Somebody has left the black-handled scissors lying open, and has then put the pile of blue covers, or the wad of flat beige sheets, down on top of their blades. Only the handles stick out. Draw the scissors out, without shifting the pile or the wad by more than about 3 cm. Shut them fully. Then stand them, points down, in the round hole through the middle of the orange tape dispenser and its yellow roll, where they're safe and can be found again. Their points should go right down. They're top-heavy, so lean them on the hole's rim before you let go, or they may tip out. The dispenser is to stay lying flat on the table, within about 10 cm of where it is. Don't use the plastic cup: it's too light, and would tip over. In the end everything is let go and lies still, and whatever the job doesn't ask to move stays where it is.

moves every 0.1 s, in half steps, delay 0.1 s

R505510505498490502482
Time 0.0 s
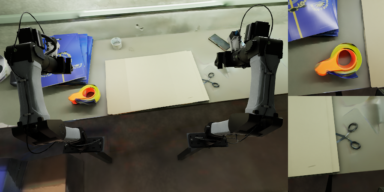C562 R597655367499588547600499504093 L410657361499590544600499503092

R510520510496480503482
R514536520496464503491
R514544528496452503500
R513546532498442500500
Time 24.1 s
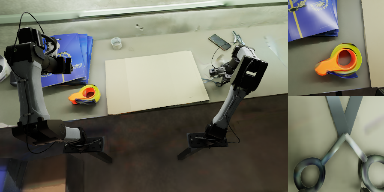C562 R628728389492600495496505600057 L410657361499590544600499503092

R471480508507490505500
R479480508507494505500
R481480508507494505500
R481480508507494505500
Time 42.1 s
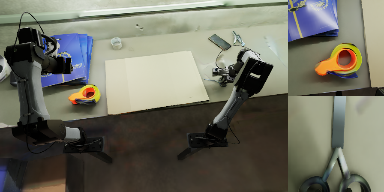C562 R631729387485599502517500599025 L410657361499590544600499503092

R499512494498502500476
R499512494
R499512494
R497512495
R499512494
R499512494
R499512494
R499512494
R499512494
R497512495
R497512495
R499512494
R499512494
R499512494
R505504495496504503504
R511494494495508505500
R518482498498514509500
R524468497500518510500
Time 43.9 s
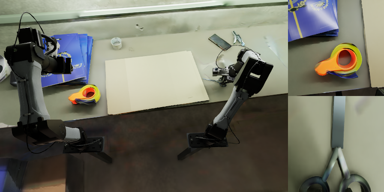C562 R631729387484599502518501598025 L410657361499590544600499503092

R522450500504524507500
R518434509509528504500
R484428520515524501500
R454422526518522498500
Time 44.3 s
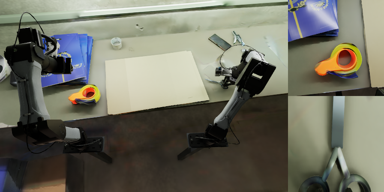C562 R632728383478597497531510595025 L410657361499590544600499503092

R433416522518520496500
R445420530521514494500
R443430530522514496500
R435440521520516496500
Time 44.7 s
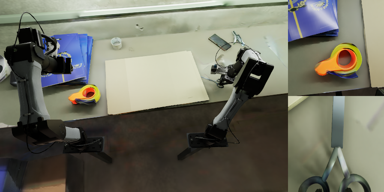C562 R623724382478598498537510592025 L410657361499590544600499503092

R420442516518516496500
R439442523518512496500
R440444524520516498500
R433450522520518498500
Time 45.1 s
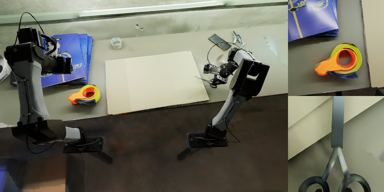C562 R612723381480598499542510590025 L410657361499590544600499503092

R416450517518520498500
R437446521518516498500
R439448521518518498500
R435452519518520498500
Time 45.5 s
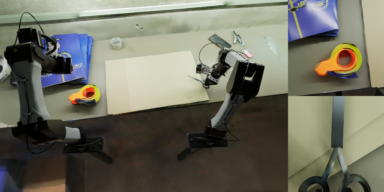C562 R600722380481598500548509587025 L410657361499590544600499503092

R418452517518520498500
R441452520518516498500
R443452520518518498500
R437454519518520498500
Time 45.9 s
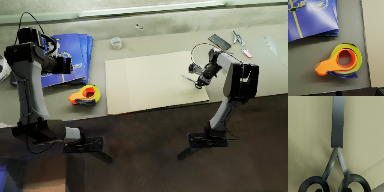C562 R589722380482598502554509584025 L410657361499590544600499503092

R420454516518520498500
R438452519518516498500
R440454518518520498500
R435454519518520498500
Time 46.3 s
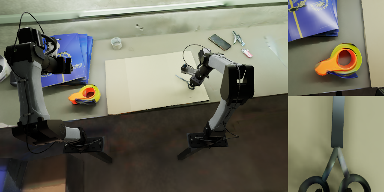C562 R578722379484599503560508580025 L410657361499590544600499503092

R418454517518522500500
R439452521519518502500
R441452520519520502500
R433454520519520502500
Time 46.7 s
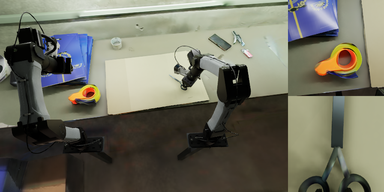C562 R567723378486599504567506574025 L410657361499590544600499503092

R414454517519520502500
R435454519519516502500
R436454525519520502500
R426454529519522504500
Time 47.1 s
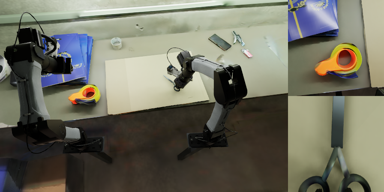C562 R556723376489599505571504570025 L410657361499590544600499503092

R408456531519522504500
R428456535518518507500
R428460535518520507500
R419460533517520505500
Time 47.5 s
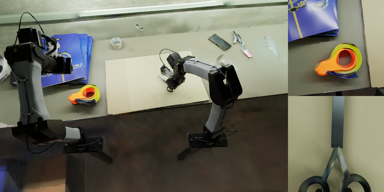C562 R545723375491599507576503564025 L410657361499590544600499503092

R402460530517520505500
R424460528516516507500
R428460527514518507500
R420460526513520505500
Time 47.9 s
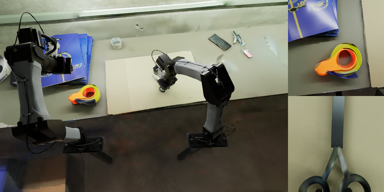C562 R534723375492599509580501560025 L410657361499590544600499503092

R403460524515520505500
R422460520514516507500
R425464521514518507500
R419466523511520506500
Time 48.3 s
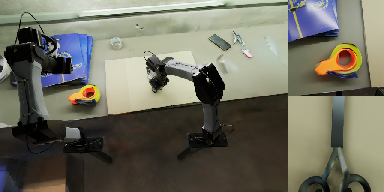C562 R523724375494599510584500554025 L410657361499590544600499503092

R405470523511520506500
R422468518512514508500
R431468520512514508500
R437470519509514506500
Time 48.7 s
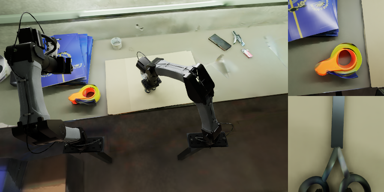C562 R513726375496599510588499548025 L410657361499590544600499503092

R432474518509512506500
R437476513507510507500
R445476511507508507500
R451476512506506507500
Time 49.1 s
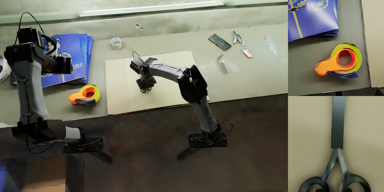C562 R506726375498599511591497542026 L410657361499590544600499503092

R455478509506504507500
R459480508506502509500
R465486507506500507500
R469492506504500507500
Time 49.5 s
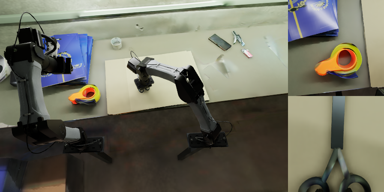C562 R503726376500599510592496539025 L410657361499590544600499503092

R471494506504498507500
R471498506504498507500
R473498506504498507500
R473496506504498507500
R473498506504498507500
R473496506506498507500
R473496506506498507500
R476496505503498505500
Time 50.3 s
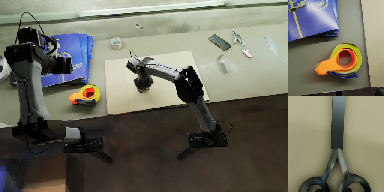C562 R502727376499599511592497539025 L410657361499590544600499503092

R484496503
R488496502
R492496500
R494496499
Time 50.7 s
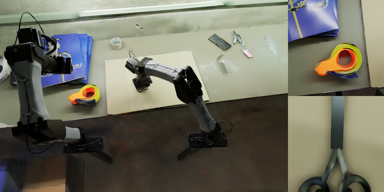C562 R501727377498599512592497539025 L410657361499590544600499503092

R494496499
R494496499
R496496499
hold
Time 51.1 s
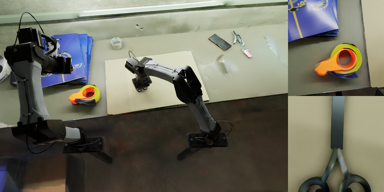C562 R500727377498599512592497539025 L410657361499590544600499503092

hold
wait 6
R500498500500500502514
R500498498500500502509
hold
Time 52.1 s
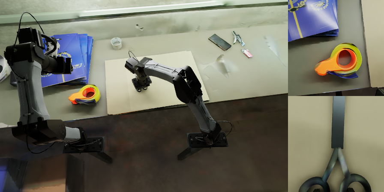C562 R499727377497599512592498539033 L410657361499590544600499503092

R506498501
R509498506
R512498508
R509498506
R509498504
R507498503
R503492505
R498486509
R497476507
R494468509
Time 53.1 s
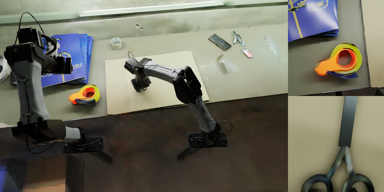C562 R499726375497599510592499540035 L410657361499590544600499503092

R491454514 L525512501502496500460
R489442515505500505500 L547524503504494501460
R495434513505502505500 L565536499504490501462
R504432511507502505500 L566536495506482501480
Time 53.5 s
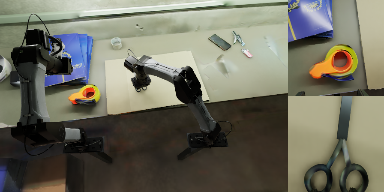C562 R499722375497600509592499540035 L416660362501589545600499501048

R508424511509504506500 L564538495506478501491
R505428513510502508500 L536526495504478501500
R519406514513504512500 L532526498504476501500
R533390512515506511500 L541530500507476503500
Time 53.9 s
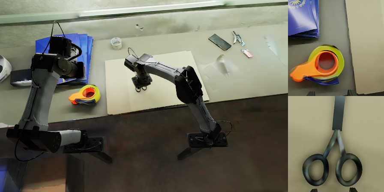C562 R501718375498600509592498539035 L428666362498588547600499505034

R548380505514508509500 L559536498507478503500
R536406505514506507500 L532526498505478503500
R546422503513506505500 L529524502507476503500
R562434496511508504500 L540530506509478502500
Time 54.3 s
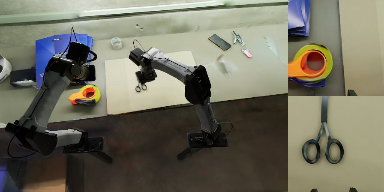C562 R506707374495599513593500537035 L438670362496587549600500508034

R577428497513510503500 L558542505507480503500
R552430506516508507500 L533536503505480503500
R551430508518506507500 L532536506505478505500
R560438502515506505500 L542536506507478505500
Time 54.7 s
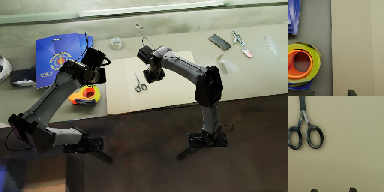C562 R516701372496599515595499532035 L447676362494586550599499513034

R578436501515508505500 L558544507507480505500
R555440507515506505500 L534534505507482505500
R556440505515504505500 L532532508509480504500
R565448499515504503500 L542534508509480504500
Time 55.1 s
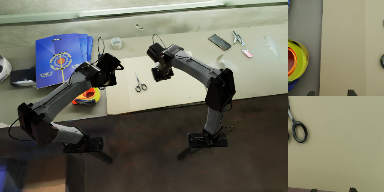C562 R526695371495598519596500527035 L457682362490585552598500518034

R581448498515506503500 L559546508509482504500
R556448505515502503500 L536532507507484505500
R558450503517502503500 L536528507509482504500
R567458499515502501500 L545528509511482504500
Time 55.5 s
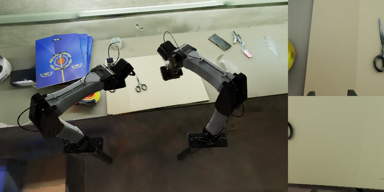C562 R536691371495597522597500522035 L466688362487584552598502522034

R585456497515504501500 L566536511513482503500
R560456502515502503500 L548516515514486499500
R559460500515500503500 L548510517516484497500
R567468499515500501500 L555512518516484499500
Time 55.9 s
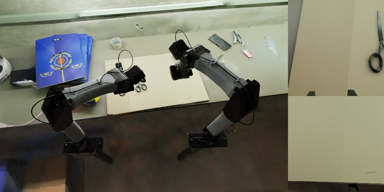C562 R547687370495596526598501518035 L474696362482584552596504527034

R585466495515504501500 L571526516515486501500
R555466497513500502500 L549520512512488500500
R555468497513498502500 L548518515514486499500
R562474496511498502500 L558516517516486497500
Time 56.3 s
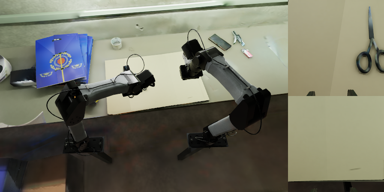C562 R559685369496595530599500513035 L483701363479582553595505531034

R576474493513502502500 L568526515514486499500
R552472496513498503500 L549522510513490502500
R540476496511494502500 L539514510513490502500
R534480497509494502500 L535508511513490502500
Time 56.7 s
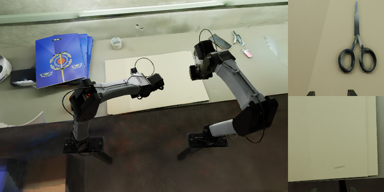C562 R570684368498594534600499508035 L493707364477581554594503535034

R536482497509496502500 L535510511513492502500
R530478498511496502500 L530512508511492502500
R522478498511494502500 L524508507509494502500
R518480498509494502500 L520504508509494502500
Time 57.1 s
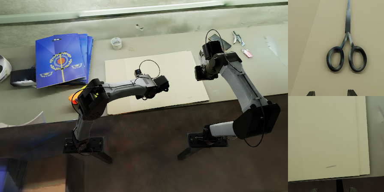C562 R577684367499594535600499506035 L498710364476580555593502538034

R516482499509494502500 L518502507509496502500
R514482499509496502500 L516504507509496502500
R514480497509496502500 L515504505509496504500
R512480500509496502500 L515504505507496505500
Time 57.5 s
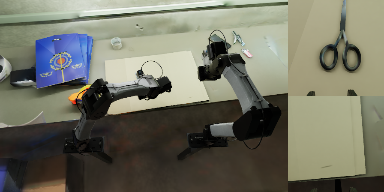C562 R580684367499593536600499506035 L501711365475580555592501539034

R508480500509494502500 L511500506507496505500
R502480502506494501500 L507498507507498503500
R498480500506494501500 L503496505509498502500
R498480500506494501500 L503496505509500502500
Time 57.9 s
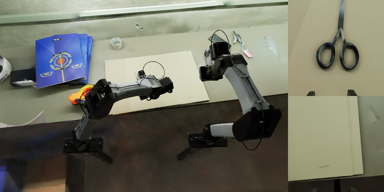C562 R581684367498593536600500505035 L502712365474579555592502540034

R498480500506494501500 L501496506507500505500
R498480500506496501500 L499496504507500505500
R498482500507496503500 L503498504507500503500
R498484502504498501500 L503498504
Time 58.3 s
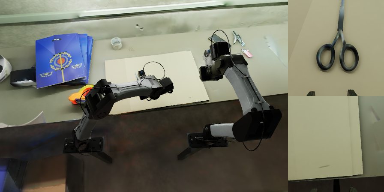C562 R581683367498593537600500507035 L502712365474578557592502540034

R498488502
R499490504
R499492504
R500496502
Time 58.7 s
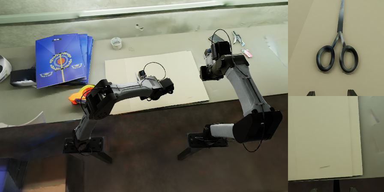C562 R581682367497592539600500508035 L502712365473577558592502540034

hold
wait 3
L491510518498504500500
L483518538498508500500
L481518528496508503500
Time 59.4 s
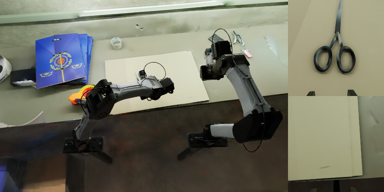C562 R581681367497592539600500508035 L504711367475577559592499540034

L465528528494510509500
L472528524495510507500
L472528522493510507500
L474518513493508507500
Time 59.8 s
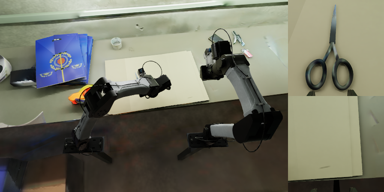C562 R581681367497592539600500508035 L501715372477576561593499537034

L477518509493508506500
L481522506493506504500
L481522506493506504500
L481522506493504504500
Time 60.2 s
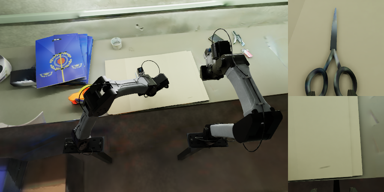C562 R581681367497592539600500508035 L500717375477576561593500536034

L480524504493504504500
L482528504493504504500
L480530502493504504500
L482526500491504506500
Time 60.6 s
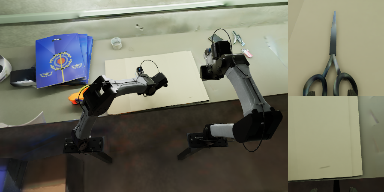C562 R581681367497592539600500508035 L499718377478576562594499535034

L483524495491504506500
L487520495491504506500
L486520493491502504500
L487520495493502504500
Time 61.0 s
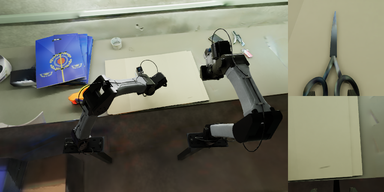C562 R581681367497592539600500508035 L499719377478576562594499535034

L487520495493502504500
L487518495493502504500
L493510495
L498506498
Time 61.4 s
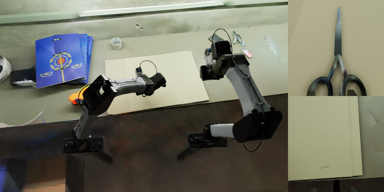C562 R581681367497592539600500508035 L497721377477577559594502534034

hold
hold
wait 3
L500504498
L500510498
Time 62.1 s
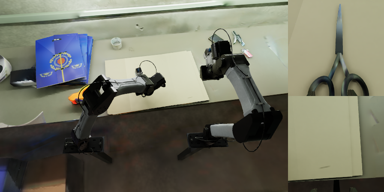C562 R581681367497592539600500508035 L497721377477578559594502534034

L500514498
L500516498
L500518498
L500518498
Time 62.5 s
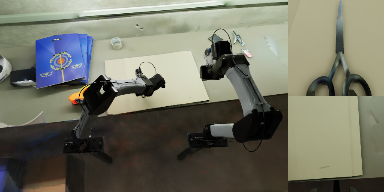C562 R581681367497592539600500508035 L497724377477578559594502534034

L500516498
L497518496
L497518496
L497514496
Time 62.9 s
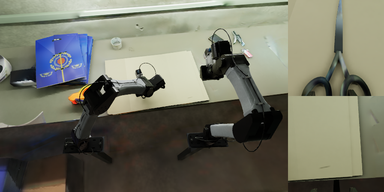C562 R581681367497592539600500508035 L497725377478577559594501534034

L499506496
L499506496
L499506496
L499506496
L499506496
L500506498
L500506498
L500506498
L500506498
L498506498
L500504498
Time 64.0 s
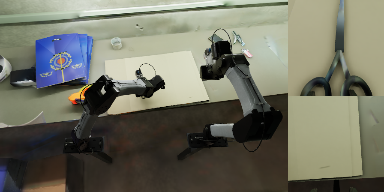C562 R581681367497592539600500508035 L497726377478577559594501534034

L500504498
L500504498
L500504498
L500504498
L500504498498500500495
L500504498498500500495
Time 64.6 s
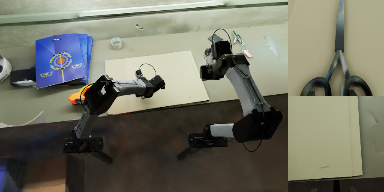C562 R581681367497592539600500508035 L497726377477577560594502534033

L500502498500500500490
L500502498498500500490
L498502498498500500490
L500502498498500500490
